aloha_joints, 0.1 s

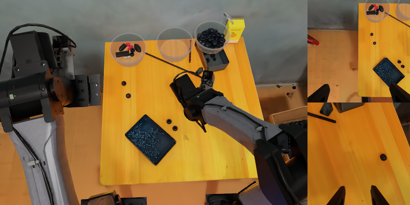R joints 29 95 58 -39 35 41, 325 -124 71, 43 -40 -81, -34 -90 27, 40. L joints 12 76 100 -84 6 10, 275 246 317, 48 2 -88, 2 -100 -1, 92. Camera 8 59 834, 40 0 -92, -4 -100 -2
[0.218, 1.328, 1.742, -1.472, 0.101, 0.171, 1.00, 0.511, 1.665, 1.005, -0.680, 0.605, 0.716, 0.43]

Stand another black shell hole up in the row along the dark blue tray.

[0.218, 1.328, 1.742, -1.472, 0.101, 0.171, 1.00, 0.415, 1.748, 0.941, -0.492, 0.922, 1.237, 0.44]
